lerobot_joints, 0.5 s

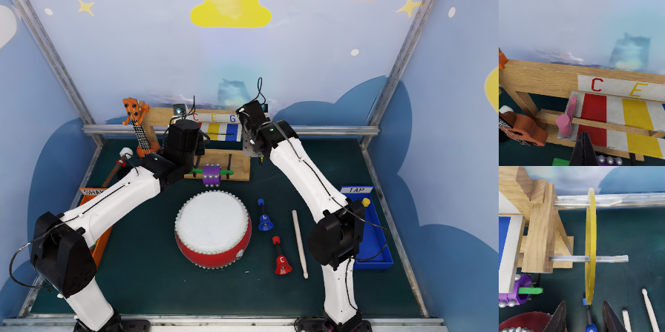R joints 31 115 122 -61 21 26, 466 -103 267, 65 -3 -76, -4 -100 1, 34. L joints -31 100 88 -14 -36 -16, 483 118 304, 93 11 -34, 12 -99 0, 0. Camera -130 -60 893, 64 -1 -77, 0 -100 1
{"right_j1.pos": 30.9, "right_j2.pos": 115.1, "right_j3.pos": 121.9, "right_j4.pos": -61.4, "right_j5.pos": 20.9, "right_j6.pos": 25.6, "right_grip.pos": 36, "left_j1.pos": -31.0, "left_j2.pos": 100.2, "left_j3.pos": 88.2, "left_j4.pos": -13.6, "left_j5.pos": -35.6, "left_j6.pos": -15.7, "left_grip.pos": 0}

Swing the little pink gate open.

{"right_j1.pos": 31.0, "right_j2.pos": 113.6, "right_j3.pos": 122.6, "right_j4.pos": -63.0, "right_j5.pos": 21.6, "right_j6.pos": 26.6, "right_grip.pos": 36, "left_j1.pos": -30.9, "left_j2.pos": 100.4, "left_j3.pos": 88.4, "left_j4.pos": -13.4, "left_j5.pos": -35.6, "left_j6.pos": -15.7, "left_grip.pos": 0}
